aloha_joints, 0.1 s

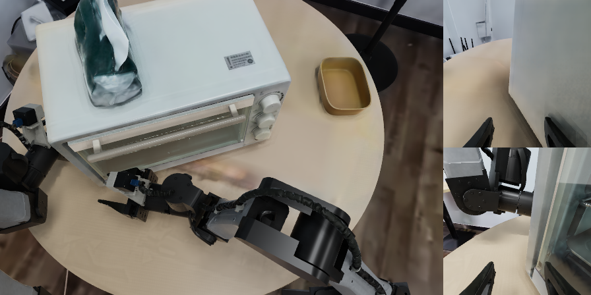R joints 60 134 64 65 -16 -3, 253 214 85, 24 97 -8, 97 -24 3, 54. L joints 14 112 28 72 30 0, 425 333 77, 94 -27 -20, -26 -96 11, 55. Camera 58 -3 730, 40 -4 -92, -5 -100 2
[0.249, 1.963, 0.483, 1.253, 0.523, 0.003, 0.59, 1.040, 2.333, 1.124, 1.132, -0.285, -0.052, 0.58]

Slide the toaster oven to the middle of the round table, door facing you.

[0.244, 1.969, 0.477, 1.212, 0.587, 0.017, 0.60, 1.025, 2.356, 1.152, 1.138, -0.229, -0.052, 0.60]
